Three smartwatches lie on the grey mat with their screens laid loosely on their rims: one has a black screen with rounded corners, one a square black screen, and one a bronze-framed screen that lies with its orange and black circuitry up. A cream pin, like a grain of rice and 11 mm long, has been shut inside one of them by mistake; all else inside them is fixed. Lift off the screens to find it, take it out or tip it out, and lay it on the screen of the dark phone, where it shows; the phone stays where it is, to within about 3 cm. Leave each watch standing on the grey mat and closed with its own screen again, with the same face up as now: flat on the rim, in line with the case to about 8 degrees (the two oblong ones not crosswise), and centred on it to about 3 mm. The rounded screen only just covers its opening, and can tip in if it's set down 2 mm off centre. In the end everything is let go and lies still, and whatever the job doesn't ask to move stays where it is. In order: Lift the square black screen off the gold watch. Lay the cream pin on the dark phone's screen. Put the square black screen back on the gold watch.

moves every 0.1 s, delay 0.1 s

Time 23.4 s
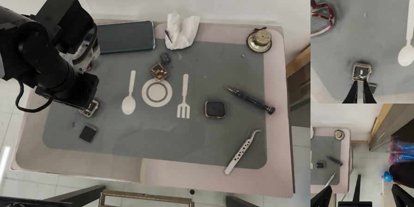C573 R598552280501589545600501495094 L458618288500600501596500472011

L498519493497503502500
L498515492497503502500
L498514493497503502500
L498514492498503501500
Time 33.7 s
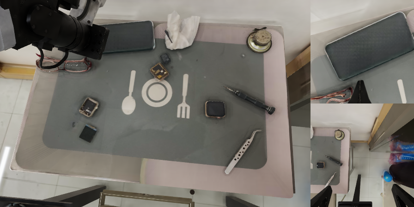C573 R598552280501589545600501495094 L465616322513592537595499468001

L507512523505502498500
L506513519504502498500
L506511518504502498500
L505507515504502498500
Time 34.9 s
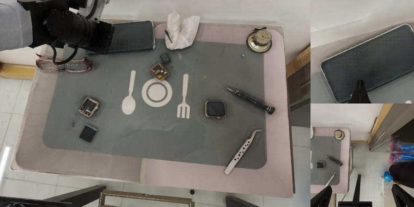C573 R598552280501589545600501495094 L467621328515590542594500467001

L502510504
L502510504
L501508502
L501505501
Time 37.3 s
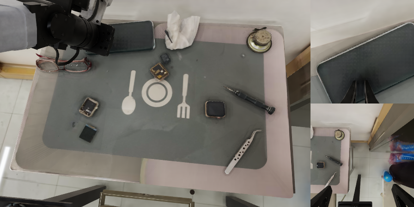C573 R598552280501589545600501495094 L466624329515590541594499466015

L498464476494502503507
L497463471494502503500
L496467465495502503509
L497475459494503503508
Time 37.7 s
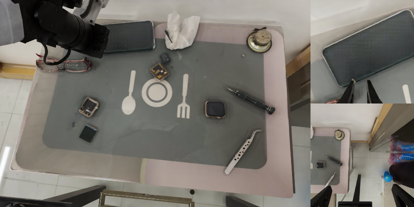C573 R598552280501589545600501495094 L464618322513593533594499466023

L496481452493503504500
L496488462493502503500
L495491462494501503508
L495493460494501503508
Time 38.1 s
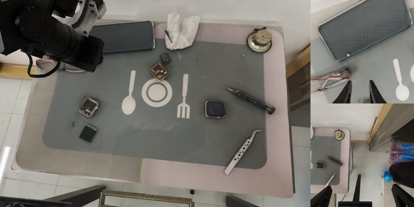C573 R598552280501589545600501495094 L463614311511596527593500463031

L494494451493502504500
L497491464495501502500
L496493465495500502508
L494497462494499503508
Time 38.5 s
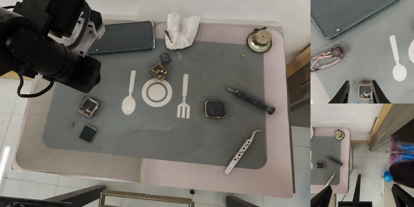C573 R598552280501589545600501495094 L461614299509598520592500461038

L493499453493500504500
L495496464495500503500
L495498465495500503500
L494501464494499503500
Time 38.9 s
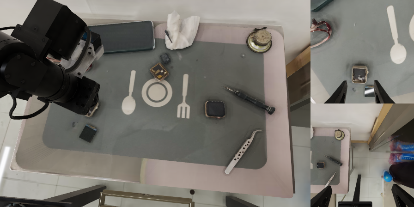C573 R598552280501589545600501495094 L460616288506599513591500459044

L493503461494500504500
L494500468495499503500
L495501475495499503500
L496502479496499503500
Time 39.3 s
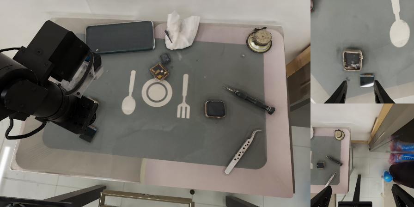C573 R598552280501589545600501495094 L459618278503600507591500458044

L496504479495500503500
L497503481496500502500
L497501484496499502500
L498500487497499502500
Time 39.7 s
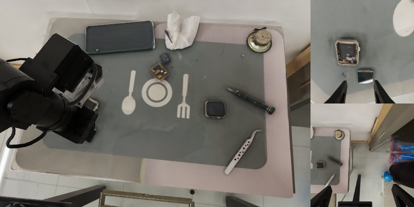C573 R598552280501589545600501495094 L457621273501600502590500457044

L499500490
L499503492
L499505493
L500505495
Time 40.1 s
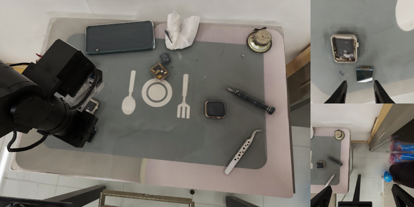C573 R598552280501589545600501495094 L457622272500600501590500457044

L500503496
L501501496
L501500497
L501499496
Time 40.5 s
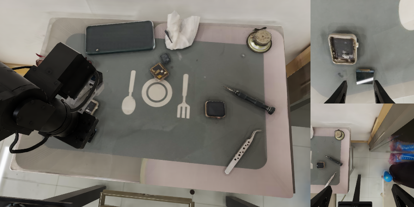C573 R598552280501589545600501495094 L457623271500600501590500457044

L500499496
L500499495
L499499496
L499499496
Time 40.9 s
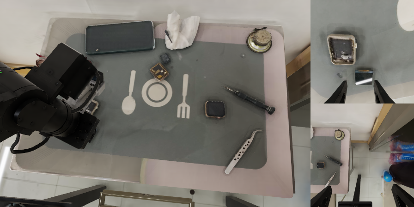C573 R598552280501589545600501495094 L457623271500600501591500458044

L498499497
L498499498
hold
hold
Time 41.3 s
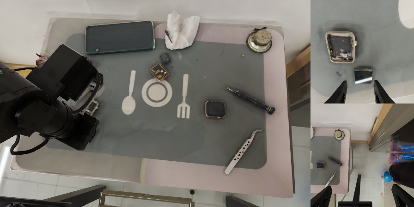C573 R598552280501589545600501495094 L457623270499600500591501458044

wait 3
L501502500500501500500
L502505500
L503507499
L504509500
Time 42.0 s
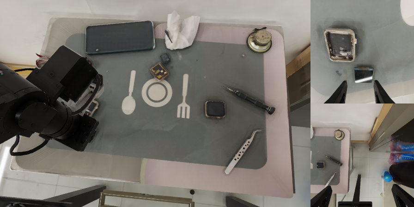C573 R598552280501589545600501495094 L457624270499600499591501458044

L504509501
L504508502
L504507502
L504506502
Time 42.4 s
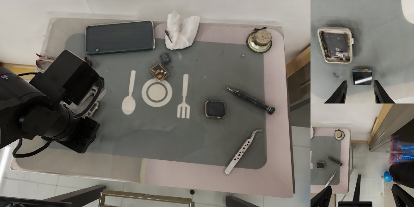C573 R598552280501589545600501495094 L457625269499600499590501457044

L503506502
L502506501
L502505501
L502505501
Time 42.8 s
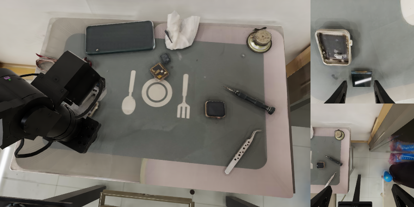C573 R598552280501589545600501495094 L457626269499600500590501457044

L503505501
L503505501
L502504501
L501502501
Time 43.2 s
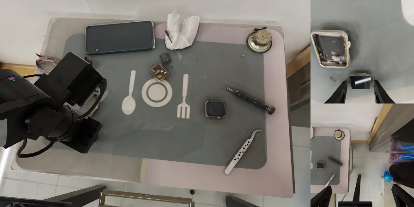C573 R598552280501589545600501495094 L458627269499600499590501457044

hold
hold
hold
hold
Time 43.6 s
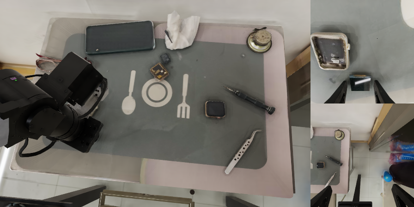C573 R598552280501589545600501495094 L458627270499600500590501457044

L499500500499500500481
L499500500499500500481
L500500500499500500489
hold
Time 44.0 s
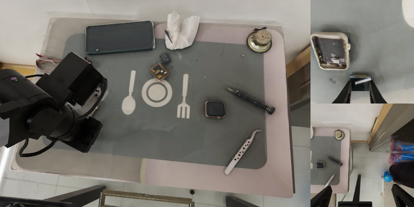C573 R598552280501589545600501495094 L458627270499600500590501457030

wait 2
L500498499499500500506
L500496499
L500489499
L500483499
L501476501
L502471503
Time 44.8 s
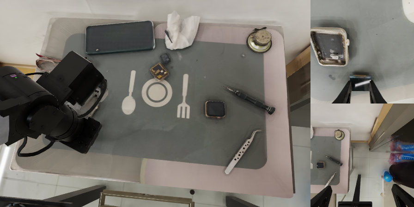C573 R598552280501589545600501495094 L458626269498600497590500457030

L502471517503501499500
L501475526
L500481528
L498492525
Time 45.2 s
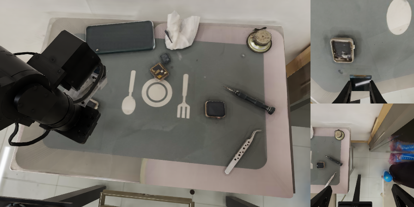C573 R598552280501589545600501495094 L459619274500600499591500458030

L498498520
L499499519
L500498519
L500496518503502499500
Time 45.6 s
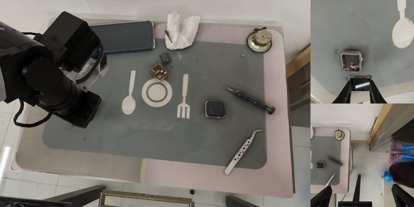C573 R598552280501589545600501495094 L459619280499600497591500458030

L500496516503501499500
L500498513503501499500
L501501512503501499500
L500503511503501499500
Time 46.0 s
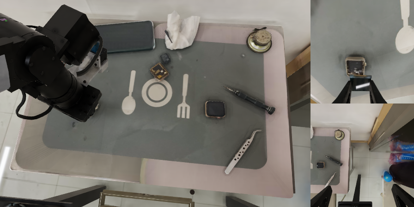C573 R598552280501589545600501495094 L459620282499600496590500457030

L500503511504501499500
L500501510504501499500
L500499508503501499500
L499499506
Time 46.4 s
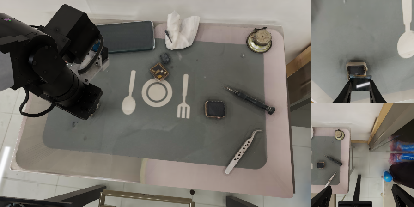C573 R598552280501589545600501495094 L459621284499600498590500457030

L499499505
L500498505
L500498505
L500498504
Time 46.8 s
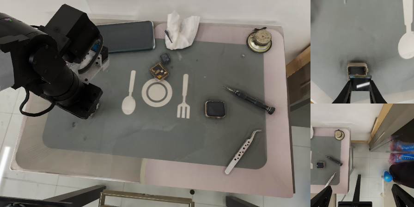C573 R598552280501589545600501495094 L459621284499600498590500456030

L500498504
L500498503
L500498502
L500498502
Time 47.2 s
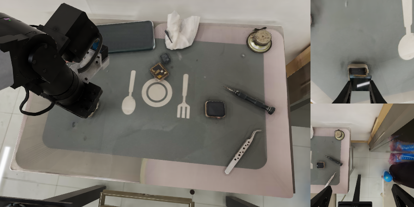C573 R598552280501589545600501495094 L459621285500600498590499456030

L500498501
L500498501
L501498501
L501498501
L501498501
L501498501
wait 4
L499502500
L498505500
L497508500501500501500
L497508500
L496509498
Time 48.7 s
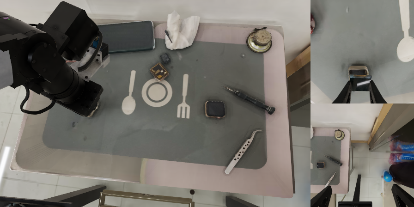C573 R598552280501589545600501495094 L460621286501600500590499456030

L495510496
L494510495
L494510495498500502500
L494510495498500502500
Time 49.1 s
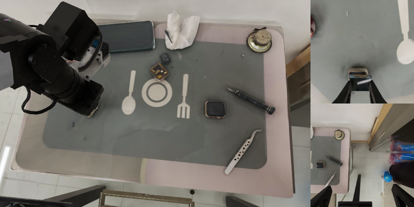C573 R598552280501589545600501495094 L460622287501600501590499456030

L494510495498500502500
L494510494498500503500
L494510494498500503500
L494510494498500503500
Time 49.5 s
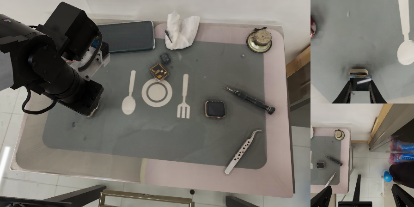C573 R598552280501589545600501495094 L460622287502600502590499456030

L494510494498500503500
L494508495498500502500
L497506498
L498504499
